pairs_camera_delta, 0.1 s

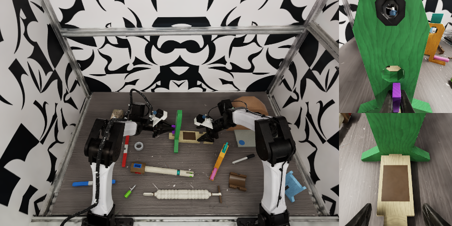R 151 104 984, -76 40 52, 2 -78 63, 71. L 11 71 940, 98 13 12, -2 78 -62, 9. Camera 882, 0 -63 -78

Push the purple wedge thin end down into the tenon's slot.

R: position x=+0 y=+0 z=+0 grip=+1 | L: position x=+0 y=+0 z=+0 rotation rx=-0.1 ry=+0.0 rz=+0.0 grip=-9
